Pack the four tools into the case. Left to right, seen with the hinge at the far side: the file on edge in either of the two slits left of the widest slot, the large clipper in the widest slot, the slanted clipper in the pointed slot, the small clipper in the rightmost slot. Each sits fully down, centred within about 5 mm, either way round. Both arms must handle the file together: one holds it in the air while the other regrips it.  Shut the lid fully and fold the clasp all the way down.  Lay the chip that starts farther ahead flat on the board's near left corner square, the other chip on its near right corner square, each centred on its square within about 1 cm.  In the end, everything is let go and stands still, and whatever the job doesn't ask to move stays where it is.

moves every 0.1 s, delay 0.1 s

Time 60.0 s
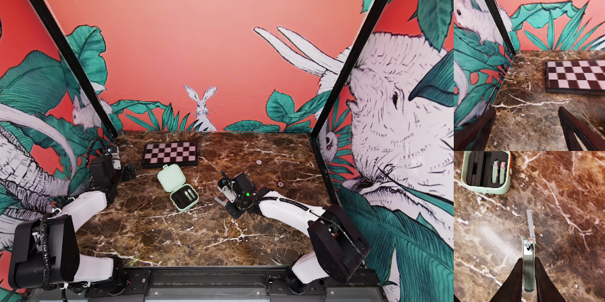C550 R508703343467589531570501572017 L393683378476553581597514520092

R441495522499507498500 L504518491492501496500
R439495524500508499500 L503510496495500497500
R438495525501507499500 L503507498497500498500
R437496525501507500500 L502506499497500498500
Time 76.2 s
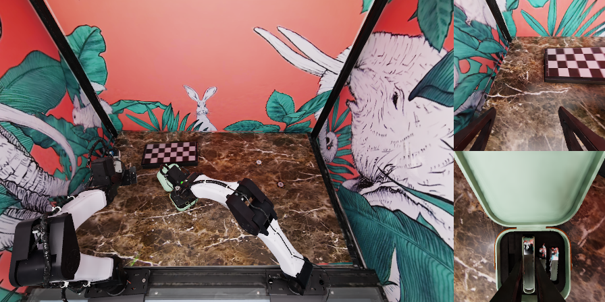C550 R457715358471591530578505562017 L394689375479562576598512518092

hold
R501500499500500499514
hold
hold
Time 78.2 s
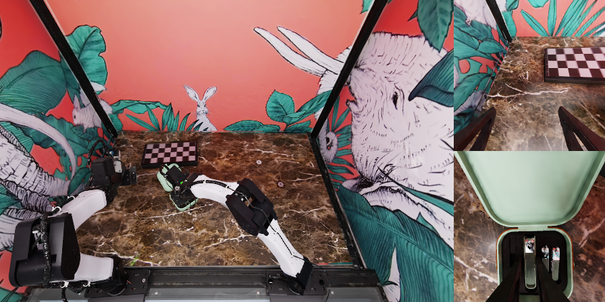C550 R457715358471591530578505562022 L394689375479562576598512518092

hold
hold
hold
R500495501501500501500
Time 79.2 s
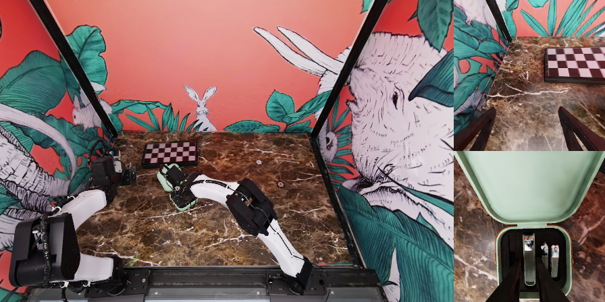C550 R458715357472592528578504562022 L394689375479562576598512518092

R530448496505494505500
R549454494505491504509
R558461493506489505506
R560469492507487506509
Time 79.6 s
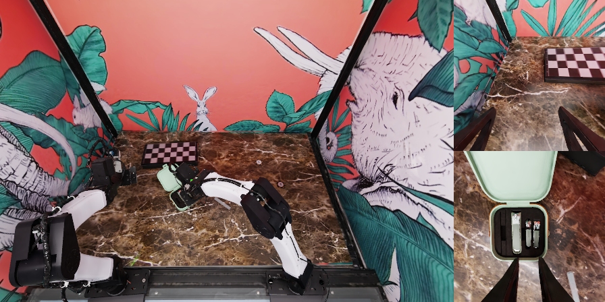C550 R472707354474593526576503565030 L394689375479562576598512518092

R557473492508485507507
R552476494509484508510
R550479494509483508506
R543484496510484508507
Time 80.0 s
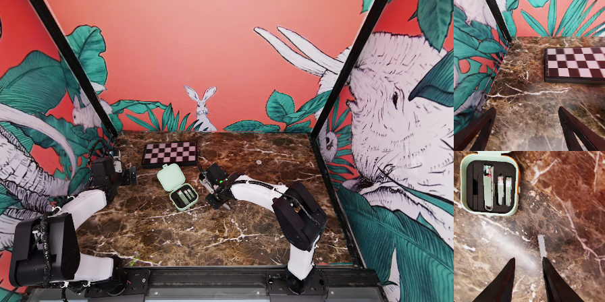C550 R497706349474594523570502571041 L394689375479562576598512518092

R535488496510485508500
R517494500509487508500
R503498503509490508500
R493498507509492508500
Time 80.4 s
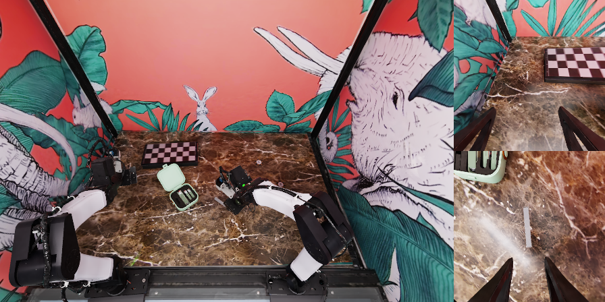C550 R512708345471593521564502577047 L394689375479562576598512518092

R490498508508494508500
R490494509508496507500
R490492509507497507500
R492493507506497506500
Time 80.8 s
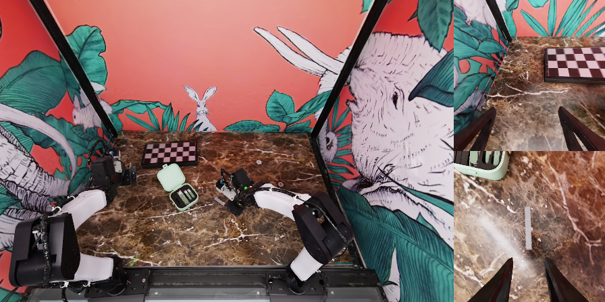C550 R512710345469592523561501579047 L394689375479562576598512518092

R493493506505498506500
R493493505505498505500
R493493505504498505500
R493492505504498505500
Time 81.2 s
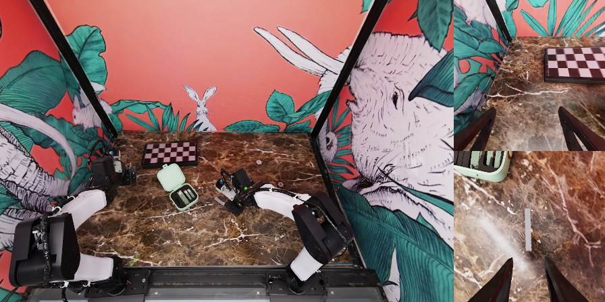C550 R511710346468592523560501580047 L394689375479562576598512518092

R494492505504498505500
R494492505504498505500
R493492505504498505500
R494492505504498505500
R493492505505498505500
R494492505504498505500
R494492505504498505500
R494492505504498505500
R494492505504498505500
R494492505504498505500
R494493505504499504500
R496493503504499503500
R497494503503499502500
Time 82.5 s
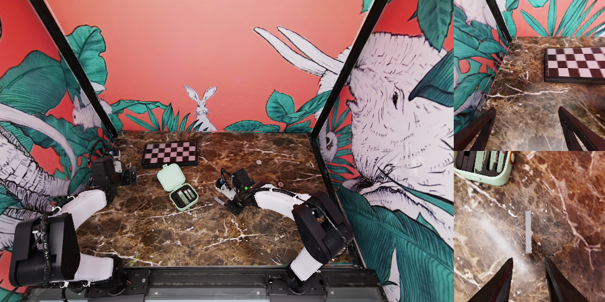C550 R510710346465591524559502580047 L394689375479562576598512518092

R497494502503499502500
R498494502
R498494502
R498494501
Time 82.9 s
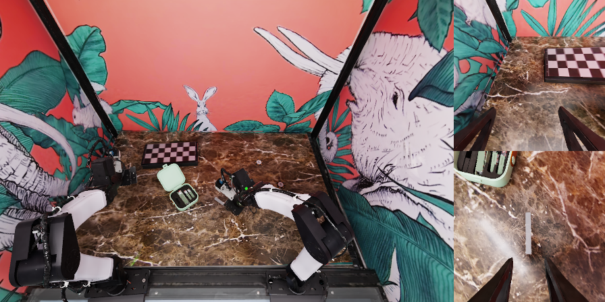C550 R510710347465590525559501581047 L394689375479562576598512518092

R498493501
R498493501
R498496502
R497499502502501501500
R497501502
R497503502
R497506502501502501500
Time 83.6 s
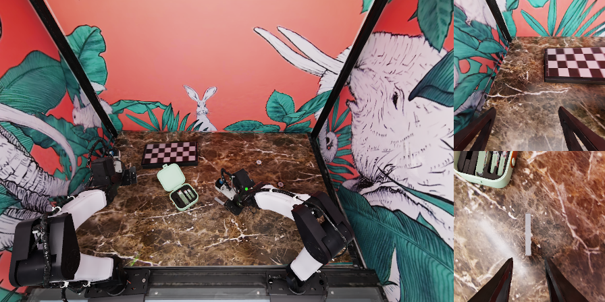C550 R510710347464590526559501581047 L394689375479562576598512518092

R497508501
R498509501
R498509501500503500500
R497508502
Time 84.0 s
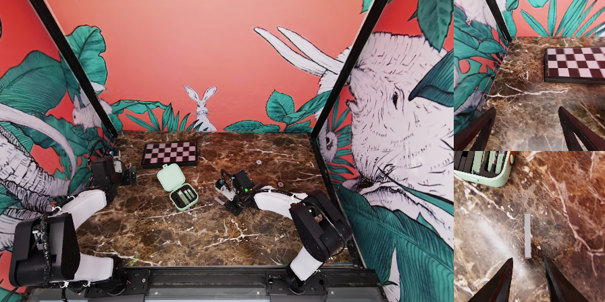C550 R510712347464589526559501581047 L394689375479562576598512518092

R498509501
R498509500500502499500
R499507499
R499507499
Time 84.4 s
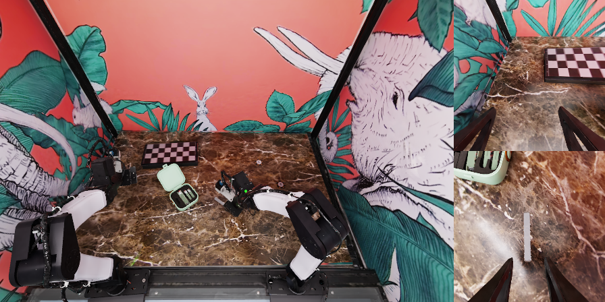C550 R509714347464590526560501580047 L394689375479562576598512518092

R499508499499502499500
R499508499
R500509499
R500508499499501498500
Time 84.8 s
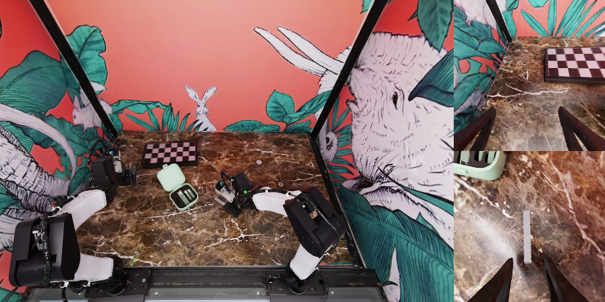C550 R510716347464590525560502580047 L394689375479562576598512518092

R499506499
R500508498
R500508498
R499507499
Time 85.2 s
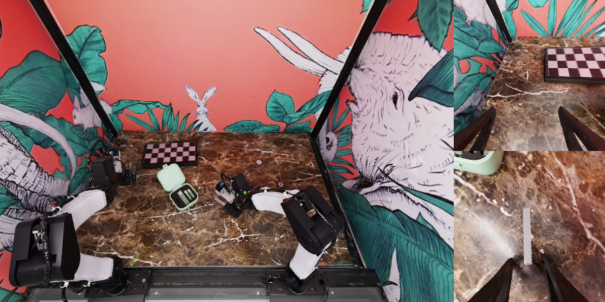C550 R510718347465591524560502580047 L394689375479562576598512518092

R500509498499501498500
R501512496498501497500
R502512495497501497500
R500500500500500500500
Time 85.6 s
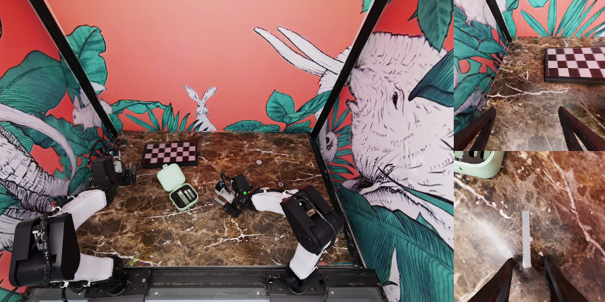C550 R509718348464590526560502580047 L394689375479562576598512518092

R500500500
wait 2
R499501499500500500495
R499501498500500500495
R499500499500500500490
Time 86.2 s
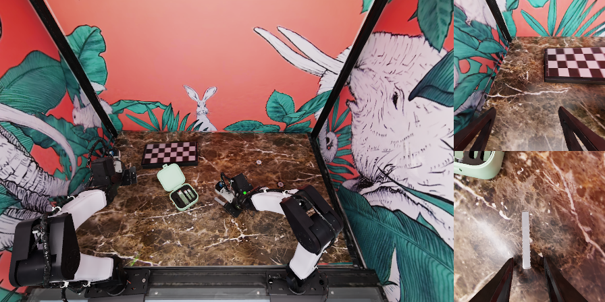C550 R509718348464590526560501580044 L394689375479562576598512518092

R499500499500500500490
R500500499500500500490
R500501499500500500490
R499501499500500500490
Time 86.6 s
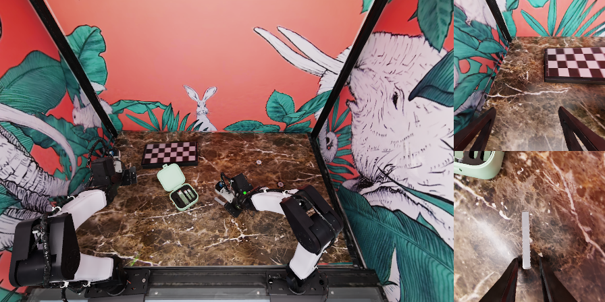C550 R509718348464590526560501580030 L394689375479562576598512518092

R499501499500500500490
R499500499500500500490
R499500499500500500490
R499501499500500500492
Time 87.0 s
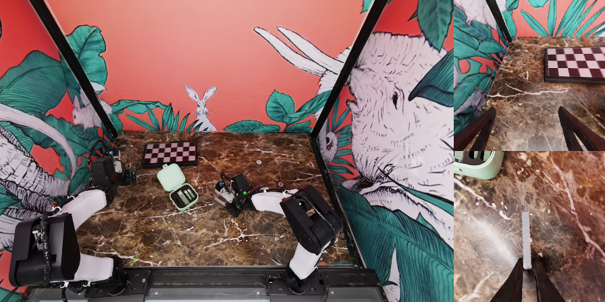C550 R509718348464590526560501580015 L394689375479562576598512518092

R500500499500500500493
R500501499500500500494
R499500499500500500495
R499501499500500500495
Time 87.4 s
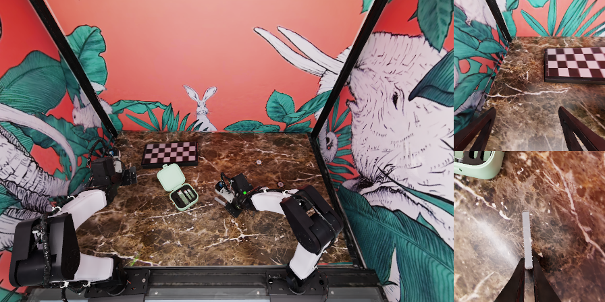C550 R509718348464590526560501580011 L394689375479562576598512518092

R499501499500500500505
hold
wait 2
R500492499 L516496497500502494493
R500484499 L532492494499504488493
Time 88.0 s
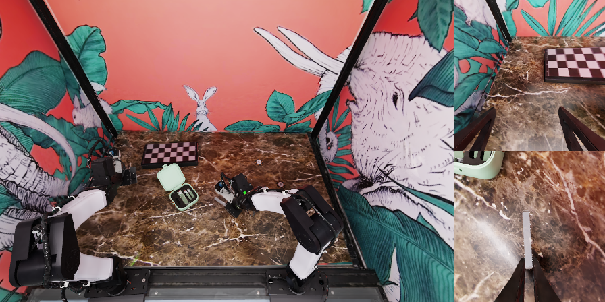C550 R509718348464590526560501580011 L395689375479562576598511518090

R496472500499504503500 L552487489498506480486
R491461501498508506500 L562484486497507474490
R479450505496517514500 L568482485496507471485
R470446505495525520500 L569480485494507469489
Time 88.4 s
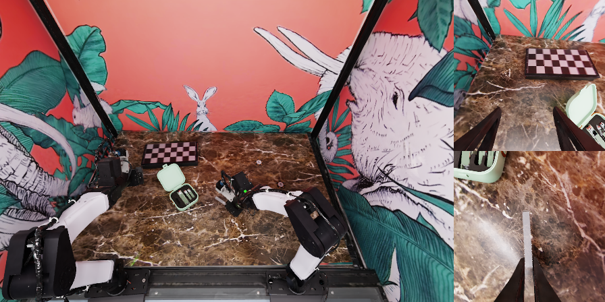C550 R509713347463590525564504577011 L410685372495564577599495510073

R465447503491530524500 L570480485492506469484
R465448502489533525500 L570479484490506469490
R464447505488534527500 L570480484487506470485
R464445506487534529500 L570479483485505471490
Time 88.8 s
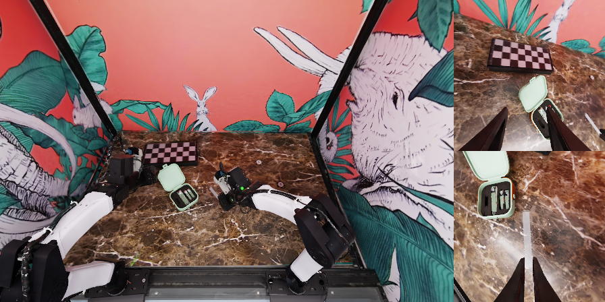C550 R499701348454584529579523557011 L433679368521565573595468502054

R464443507486534530500 L569478483483505472484
R463441509486533532500 L569481483481505472489
R463440510487531532500 L562487484480505475487
R465440509488529531500 L556490485481504478493
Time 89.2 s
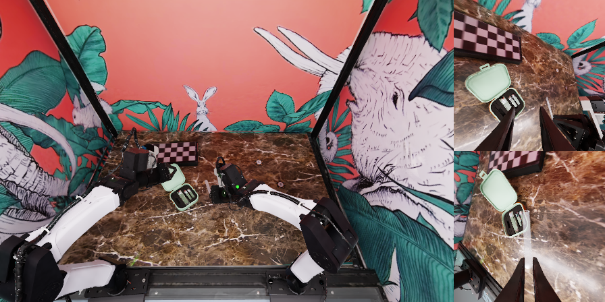C550 R490691348445577533583549525011 L456671364545564562582443499034

R469454508492522525500 L544497489485502484495
R473466508496515519500 L535503494489501488500
R482475508500510512500 L525508499493500493500
R488479509502507508500 L519509504496499496500
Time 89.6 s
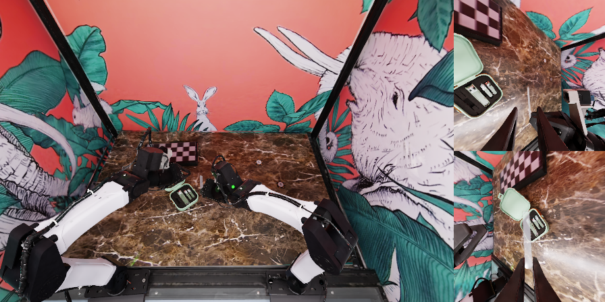C550 R482683348437569536575566502011 L469672360557565551573432505028

R491481509503505506500 L512505505498499497500
R493482510504504505500 L506503505
R493482509505503504500 L502501504
R493483509505502503500 L501502504
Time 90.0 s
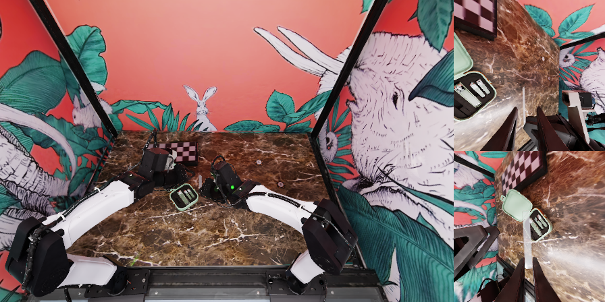C550 R481682348436568536573569499011 L473673360559564550571430506028

R494483509505502503500 L501503503
R494483509505502503500 L501503502
R494484509505502503500 L501503502
R494484508505502503500 L501503502
R494484508505502503500 L501503502
R494484509505502503500 L501503502
R494484509505502503500 L501503502
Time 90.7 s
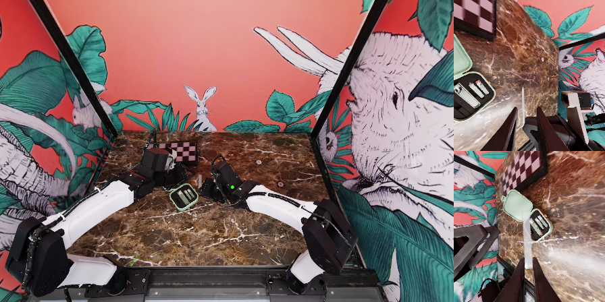C550 R481682348436568536572569499011 L473673360559563550571429506028

R494484509505502503500 L501502502
R494484509505502503500
R494484508505502503500 L500498502
R495486508505502503500 L500497501
